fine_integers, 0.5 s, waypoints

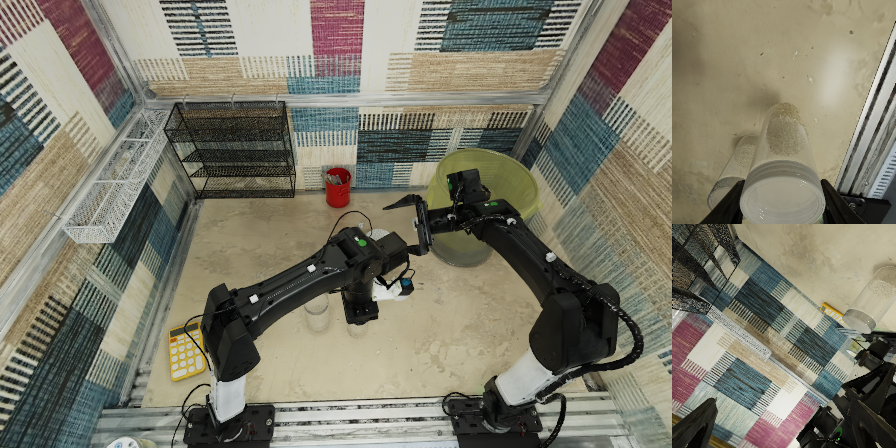R 352 -83 280, 12 93 -36, -79 -13 -59, 94. L 192 6 186, 2 -3 -100, -99 -13 -1, 55. Camera -120 56 885, 63 -1 -78, -3 -100 -1
35189,-8250,28028,-17290,9509,4981,9400,19230,576,18592,23514,-20636,487,5463

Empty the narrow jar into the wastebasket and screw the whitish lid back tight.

35179,-8248,28028,-17288,9503,5002,9400,23640,493,22971,23364,-21422,4595,1416
